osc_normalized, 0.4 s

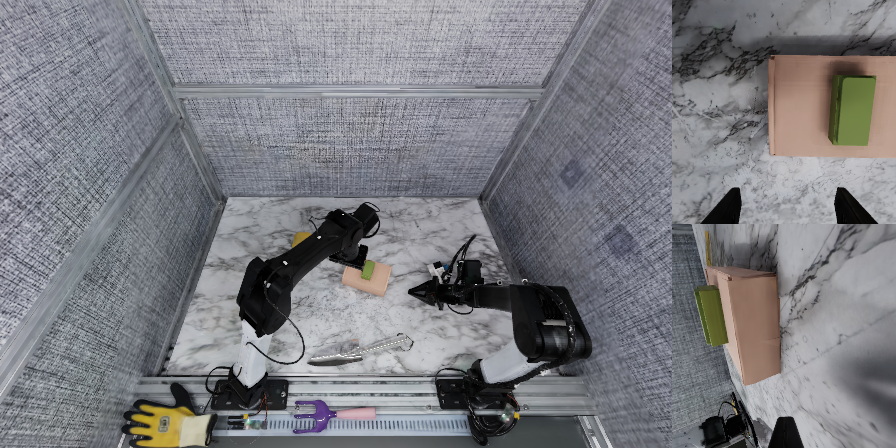R 280 -176 42, 29 83 -49, -18 -45 -87, 0. L 339 29 132, 22 -7 -97, -32 -95 0, 55. Camera -124 72 881, 64 0 -77, 0 -100 0

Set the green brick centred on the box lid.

[0.000, 0.000, 0.000, 0.000, 0.000, 0.000, 1.00, -0.013, 0.135, 0.041, -0.003, 0.000, -0.004, -0.19]
